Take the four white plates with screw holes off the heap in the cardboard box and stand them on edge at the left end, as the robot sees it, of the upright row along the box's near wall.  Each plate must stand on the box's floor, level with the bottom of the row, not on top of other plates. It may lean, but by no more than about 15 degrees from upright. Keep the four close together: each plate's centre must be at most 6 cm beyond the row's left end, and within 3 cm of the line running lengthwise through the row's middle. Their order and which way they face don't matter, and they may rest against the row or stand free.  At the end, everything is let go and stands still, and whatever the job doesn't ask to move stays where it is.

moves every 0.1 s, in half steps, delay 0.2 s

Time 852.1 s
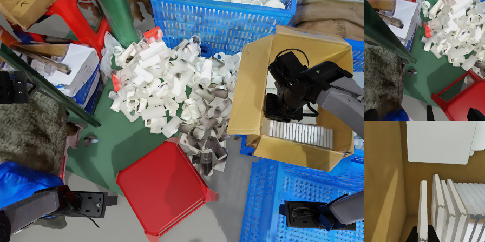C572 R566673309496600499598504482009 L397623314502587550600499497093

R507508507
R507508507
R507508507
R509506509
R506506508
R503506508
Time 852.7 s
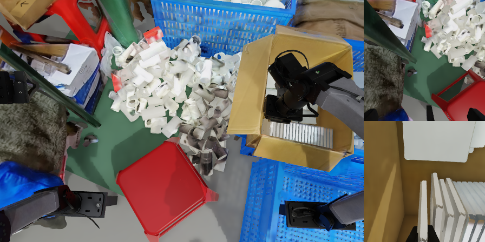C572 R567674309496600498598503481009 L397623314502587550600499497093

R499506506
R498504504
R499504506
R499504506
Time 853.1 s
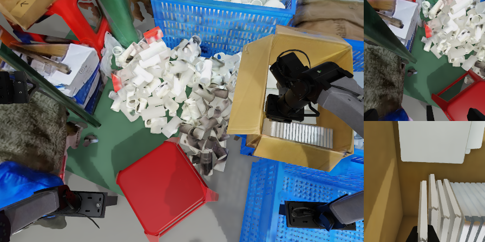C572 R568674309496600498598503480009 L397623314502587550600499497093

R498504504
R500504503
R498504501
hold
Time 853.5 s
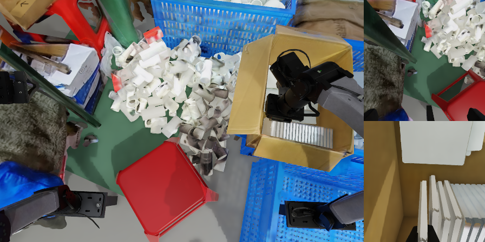C572 R568674309496600499598504481009 L397623314502587550600499497093

hold
hold
hold
hold
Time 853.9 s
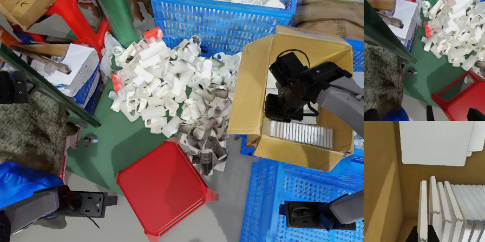C572 R568675310496600498598504481009 L397623314502587550600499497093

R500498500499500498529
R500498500500500500529
R500492500502500499522
R500488500503500500500
R500474503507502503500
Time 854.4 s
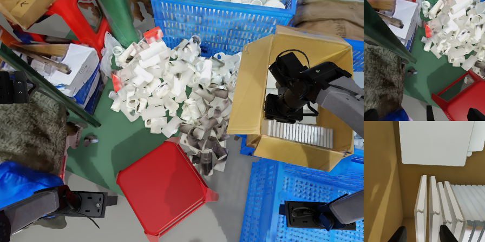C572 R568675310496600498598503481036 L397623314502587550600499497093

R501460504513502505500
R499424513524502510500
R498390518536504516500
R494354526548502522500
R492332533555502525500
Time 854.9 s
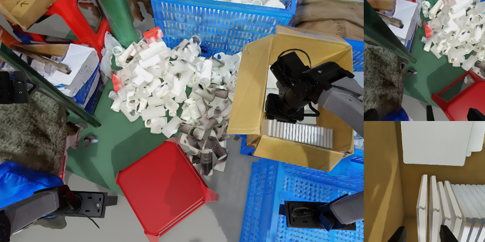C572 R568673310495600501598505481036 L397623314502587550600499497093

R493372525541502520500
R498420514525502511500
R501464504511502505500
R501478502504502502500
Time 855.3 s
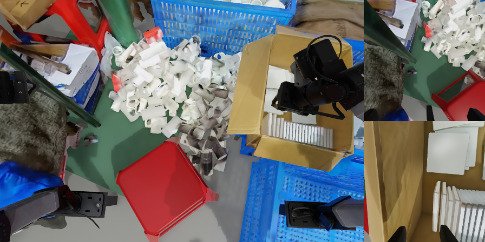C572 R566654313485596523597519483036 L397623314502587550600499497093

R501476502504502502500
R501476502505502504500
R501480502
R502486499
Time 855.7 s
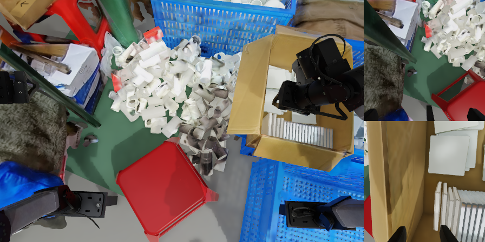C572 R566652314484596524596520483036 L397623314502587550600499497093

R502486499
R502488499
R502488499
R500494497
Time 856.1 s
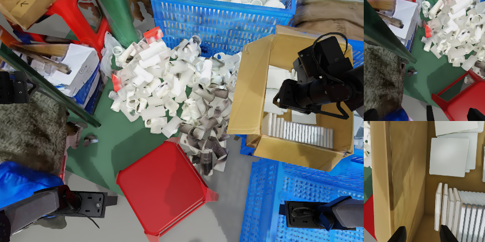C572 R566651314483595525596521483036 L397623314502587550600499497093

hold
hold
hold
hold
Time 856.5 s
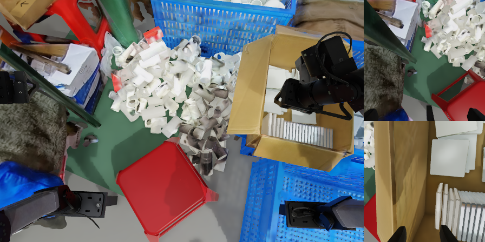C572 R566650314483595526596522483036 L397623314502587550600499497093

hold
hold
hold
hold
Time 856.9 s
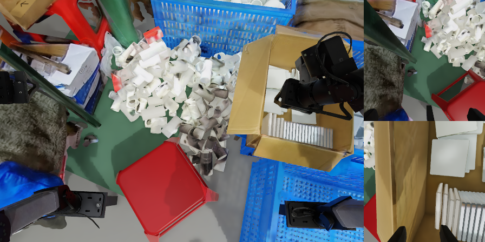C572 R566650314483595526596522483036 L397623314502587550600499497093

hold
hold
hold
hold
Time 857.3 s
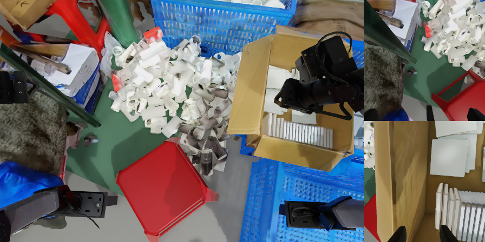C572 R566650314483595526596522483036 L397623314502587550600499497093

hold
hold
hold
hold
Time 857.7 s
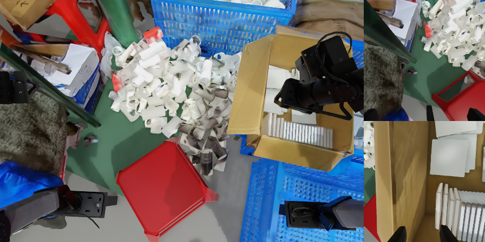C572 R566650314483595526596522483036 L397623314502587550600499497093

done
